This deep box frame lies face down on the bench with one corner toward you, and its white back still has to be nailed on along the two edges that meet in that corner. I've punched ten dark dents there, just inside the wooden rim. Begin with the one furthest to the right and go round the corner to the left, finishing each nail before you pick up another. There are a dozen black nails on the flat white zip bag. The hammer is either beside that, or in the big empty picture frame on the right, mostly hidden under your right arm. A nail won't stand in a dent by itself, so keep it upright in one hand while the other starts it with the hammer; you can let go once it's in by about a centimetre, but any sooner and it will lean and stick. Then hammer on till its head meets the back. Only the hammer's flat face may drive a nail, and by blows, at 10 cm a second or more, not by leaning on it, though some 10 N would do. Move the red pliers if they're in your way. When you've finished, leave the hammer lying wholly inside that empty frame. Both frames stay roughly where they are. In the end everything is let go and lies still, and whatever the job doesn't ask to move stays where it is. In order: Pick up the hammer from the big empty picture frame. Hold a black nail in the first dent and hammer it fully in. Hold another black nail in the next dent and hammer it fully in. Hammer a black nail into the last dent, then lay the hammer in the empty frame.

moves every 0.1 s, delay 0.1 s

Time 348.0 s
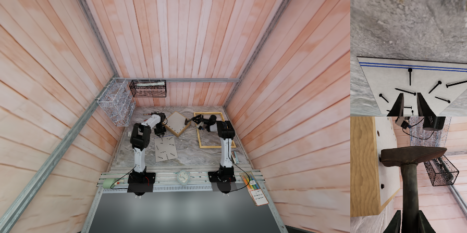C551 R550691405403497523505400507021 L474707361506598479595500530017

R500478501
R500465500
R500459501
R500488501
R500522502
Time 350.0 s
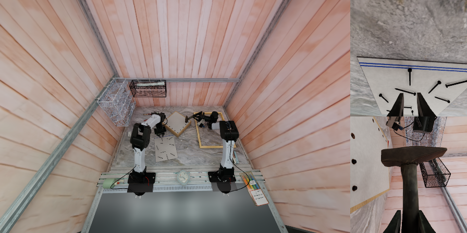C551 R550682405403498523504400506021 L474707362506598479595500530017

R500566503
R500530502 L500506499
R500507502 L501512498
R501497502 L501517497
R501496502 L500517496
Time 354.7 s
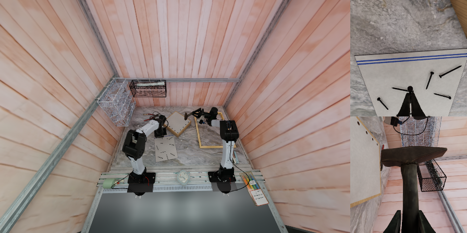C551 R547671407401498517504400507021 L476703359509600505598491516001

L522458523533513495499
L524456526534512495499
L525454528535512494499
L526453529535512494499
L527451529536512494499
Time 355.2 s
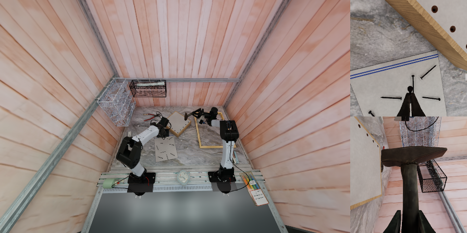C551 R547671407401498516504400509021 L485697362515593533599485496001

L527449529537512493499
L528446529537512493499
L528444530538512492499
L529440531539512492499
L530439530540512492499
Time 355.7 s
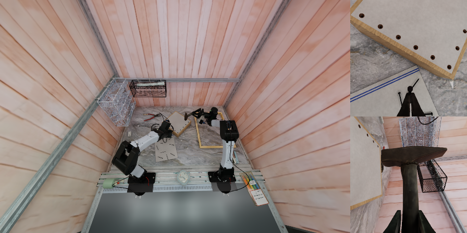C551 R547671407401498516504401509021 L492694367524581553597485479001

L531435529540512491499
L531432528541512491499
L524435525534509491499
L524433524534509491499
L525433523535509490499
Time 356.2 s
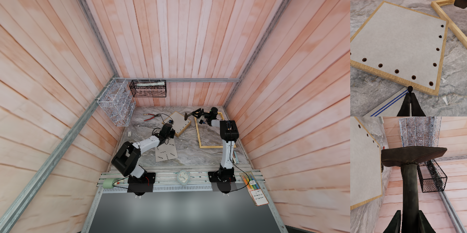C551 R547671407401498516504401509021 L501688372536561571592490462001

L528435521538511491499
L530437520538512491499
L532439521532509492499
L533437521525506492499
L535438520520505492499
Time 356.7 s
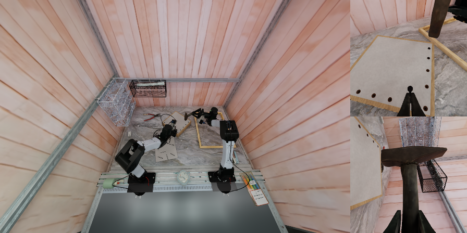C551 R547671407401498516504401509021 L509684377545542578587498451001

L535437522518503492499
L532446522516501492499
L530457520514500493499
L527467519512500493499
L526469518512500493499
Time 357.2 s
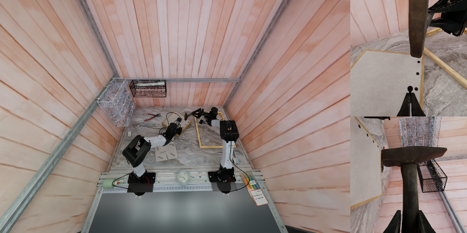C551 R547671407401498516504400509021 L520683382548539579585500448001

L521470517513500492499
L519470516514500491499
L515467514514500490499
L512463513514500490499
L510461511513500490499
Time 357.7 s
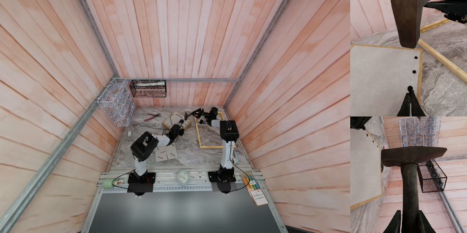C551 R547671407401498516504400509021 L524692384548539579585501448001

L509462510513500491499
L508468508512500491499
L507473507511500492499
L507474506510500493499
L507469507511500493499
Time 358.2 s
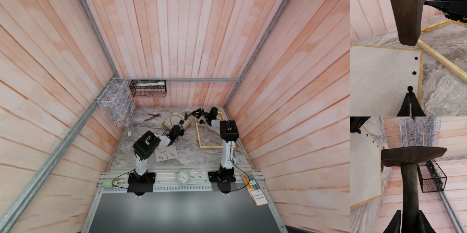C551 R547671407401498516504400509021 L524694384548537579585501448001

L508466508511500492499
L507468507511500492499
L507471507510500493499
L506474506509500494499
L506474506509501494499
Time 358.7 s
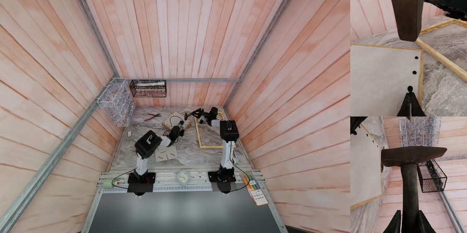C551 R547671407401498516504400509021 L525695385548534581586500448001

L506474505508501495499
L506474504507501495499
L505474504507501495499
L505474504507501495499
L505474504507501496499
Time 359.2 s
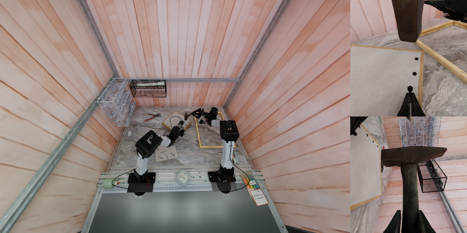C551 R547671407401498516504400509021 L525695385549533581586500448001

L505474505507500496499
L505475505506500496499
L505477504506500496499
L504479504505501497499
L504481503504500497499
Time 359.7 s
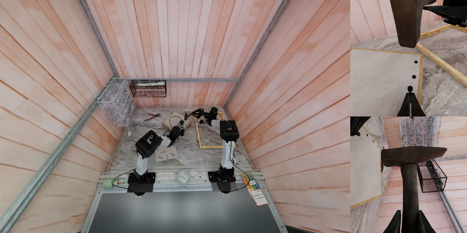C551 R547671407401498516504400509021 L525692386550529582586500448001

L502485502503500498499
L501489501
L500494500
hold
hold
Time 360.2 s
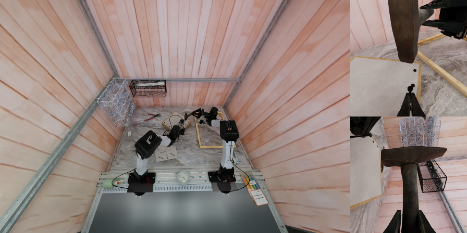C551 R547671407401498516504400509021 L526688386550526582585500448001

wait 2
R498500495 L498507500497500502499
R495499491 L497512501495500503499
R493498487 L497517501495500503499
R492498487501501500490 L497519501496500503499
R491500489 L497520501496500502499
R492501491 L497523501496500502499
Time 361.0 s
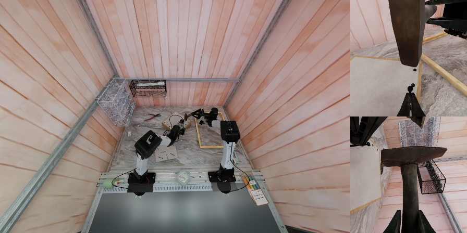C551 R545670403401498516504401509021 L526688386550527582585500448001

R493502493 L498526501496500502499
R494502493 L498529500496500502499
R494501492 L498532500496500503499
R494501493 L497530500496500503499
R495501495 L497527500496500502499
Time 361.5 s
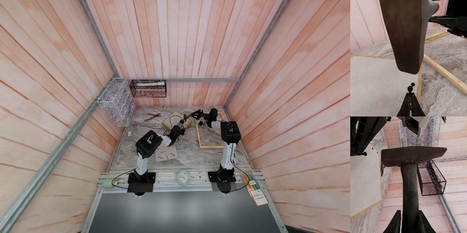C551 R544669401401498517504401510021 L527691387550527582585500448001

R496502497 L496524499496500502499
R497502498 L497524499496500502499
R498503498 L496524499496500503499
R498502498 L496525499495500503499
R498501499 L497523498495500503499
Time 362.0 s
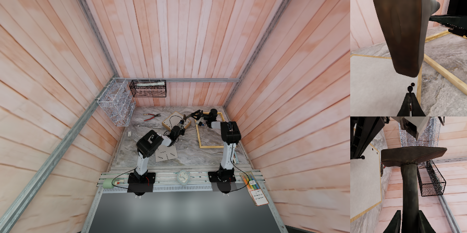C551 R543670400401498517504400509021 L527692387550527582585500448001

L497516498497500502499
L497509498
L498505499
L499504499
L499504499
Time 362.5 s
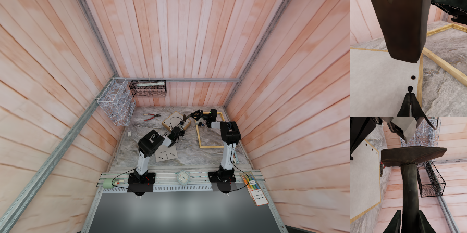C551 R543669400401498517504400508021 L526695386550529582585500448001

L499504499
L499504499
L499504499
L499504499
L499504499
L499504499
L499504499
L499504499
R500516501 L499505499
R500531501 L499506499
R500545502500500501490 L499508499
R501560502 L499509499
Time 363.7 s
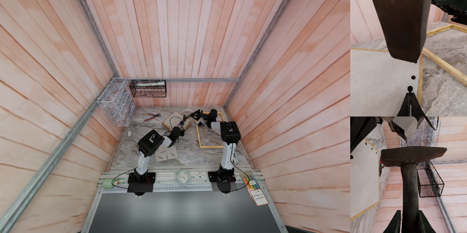C551 R543670400401497517504400505021 L526695386550528582585500448001

R500566501496500501490 L499510499
R501561500496500500490 L498510499
R501524499 L499510498
R501507499 L499508498
R501495499496500499490 L499507498
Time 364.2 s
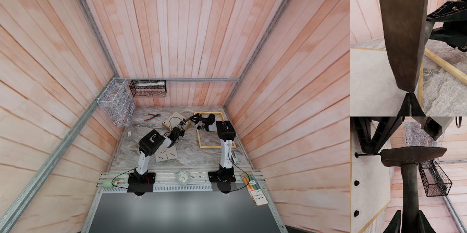C551 R543682400402495517506400504021 L526696387550528582585500448001

R501481499496500499490 L499507498498500502499
R501467499496500499490 L499507499498500502499
R501455499 L499508498498500502499
R500480499 L499507498498500502499
R500512501 L499507498498500502499
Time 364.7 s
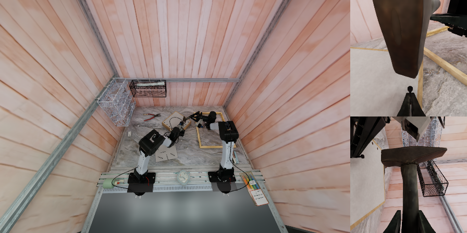C551 R543671400402496517505400505021 L526696387550528582585500448001

R500541503496500499490 L499507499498500502499
R500556503496500499490 L499507498498500502499
R500564502496500500490 L499507499
R500562501 L499507499
R501528499 L499507499
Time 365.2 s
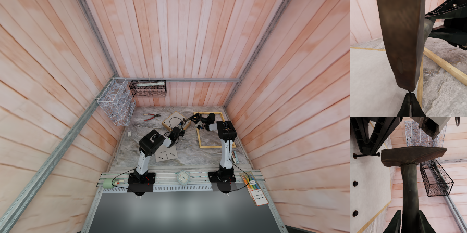C551 R543683400402496517505400507021 L526697386550528582585500448001

R501505499 L499504499
R500493499496500498490 L499503499
R500478499496500498490 L499503499
R501465499497500499490 L499503499
R501455499 L499503499
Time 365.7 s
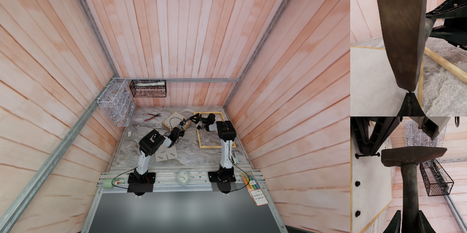C551 R543679400402496517505400506021 L526697386550528582585500448001

R500483500 L499503499
R500514501497500500490 L499503499
R500540503495500499490 L499503499
R500555503495500499490 L499503499
R500564502495500499490 L499503499
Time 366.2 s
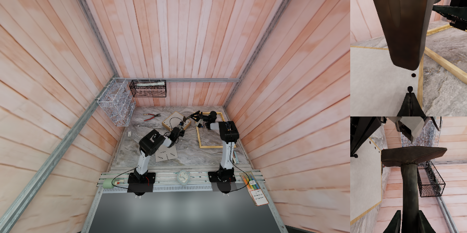C551 R543677400402496517505400505021 L526697386550528582585500448001

R500563501497500500490 L499502499
R501529500
R501504499
R500495500496500499490
R500494500496500499490
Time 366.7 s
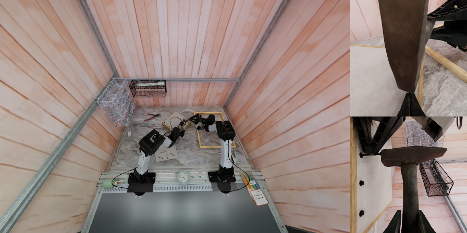C551 R543684400402495517506400505021 L526698386550530582585500448001

R500486500497500499490
R501480499
R501478499
R500479499
R500484499
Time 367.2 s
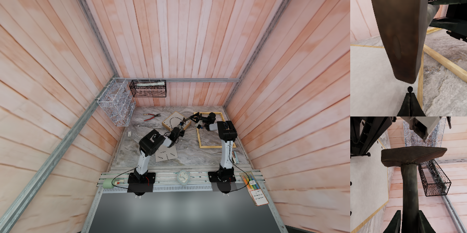C551 R543677400402496517505400505021 L526698386550530581585500448001

R500489500497500499490
R500490500497500499490
R500489500
R500487500
R500487500
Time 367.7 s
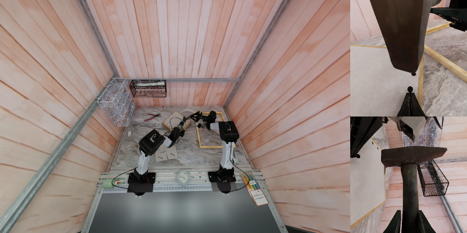C551 R543674400402497517504400507021 L526698386550530581585500448001

R500490500
R500492501
R500494501
R500494501
R500494501
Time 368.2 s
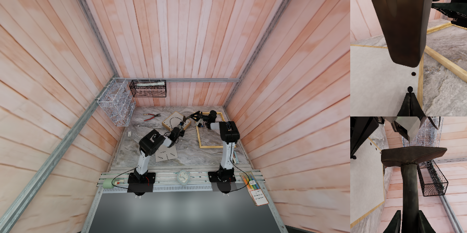C551 R543673400402497517504400508021 L526698386550530581585500448001

R500494501
R500494501
R500494501
R500495501
R500496501
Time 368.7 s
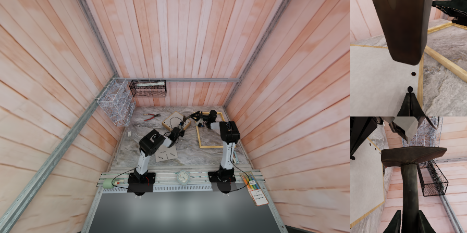C551 R543672400402498518504400509021 L526698386550530581585500448001

R500498501
hold
hold
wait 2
R499500499 L499497499500500500514
R498500497 L499494499500500500512
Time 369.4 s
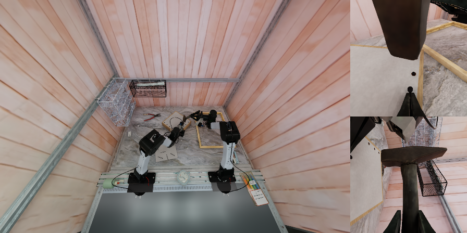C551 R543672400402497518504400508021 L526698386550530581585500448003

R498500496 L500491500500500500509
R497501495500499499490 L499487503
R497517495 L497483498502499498500
R497534496 L494479493503499496500
R498548497 L493475489504500495500
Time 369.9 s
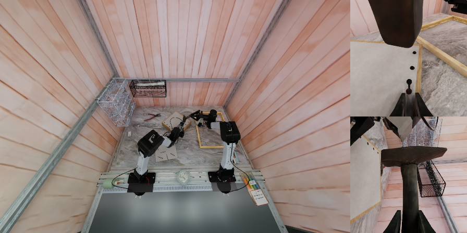C551 R542671400402497517504400505021 L524699383549536579585501447012

R498563497497499500490 L494470489506500494500
R499575497495499500490 L495465491506500492500
R499575495495499499490 L497461492507500491500
R499539493496499499490 L498458492505502495500
R499506492 L499455493503504499500
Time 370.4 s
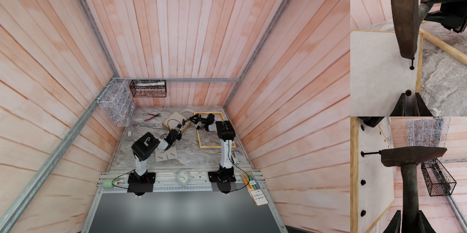C551 R542685401402497517504400504021 L518699376548541578585501447012

R499495492496499499490 L501453494502506501500
R499481492495499499490 L501453494503508502505
R499469492496499499490 L503454494504509502505
R499464492496499499490 L503453497505509501500
R499495494496499499490 L505454501506508500500
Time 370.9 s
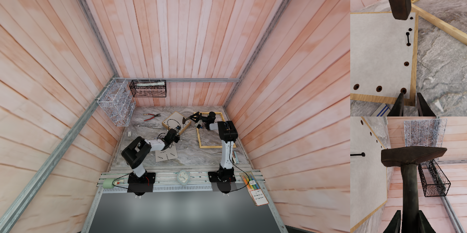C551 R542676400402497517504400504021 L513700367545558568581506441017

R499528496494499499490 L507453505507508498500
R498556498493499499490 L510451509508507497500
R498570498492499499490 L511448512509507495500
R498577497493499499490 L512447513510507495500
R499573495495499499490 L513447514511507494500
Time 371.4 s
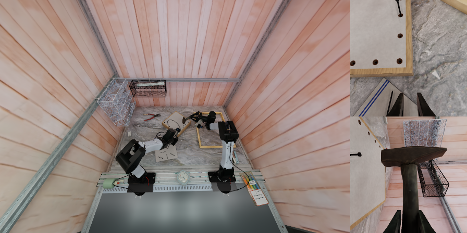C551 R542682401402498518503400505021 L506702359540574554574509433017

R499538493497499499490 L513449514511507495500
R499507492 L513450514510507495500
R499496492496499498490 L514451516511507495500
R499482492496499498490 L514451516511507494500
R499469492496499499490 L514453516510507495500
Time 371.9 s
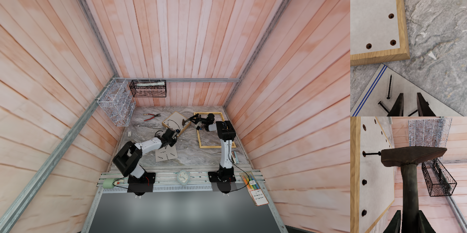C551 R542683400402499518502400505021 L503703354535582545568511427017

R499464493497499499490 L514454516510506494500
R499496494496499499490 L514454517510506494500
R499529496494499499490 L514456517510506495500
R499554498493499499490 L514457517510506495500
R498569498493499499490 L514458518510507495500
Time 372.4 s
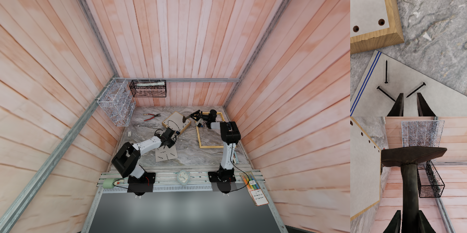C551 R542673400402498518502400502021 L499703349528589535561511422017

R499576497493499499490 L514460517510507495500
R499573495495499500490 L514461518510507495500
R499538493497499500490 L514462518510506495500
R499507493 L515463518509506495500
R499496493496499498490 L515464518509506495500
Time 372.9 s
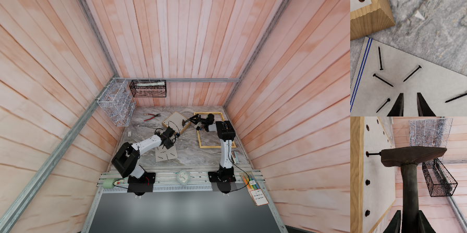C551 R542686400402498518503400504021 L495703344521594526555511417017

R499483493495499498490 L515466518509506496500
R500469493496499498490 L514469517508506496500
R499464493497499499490 L514471517508506497500
R499495494496499499490 L514474518508506497500
R499529496494499499490 L514476518508506498500
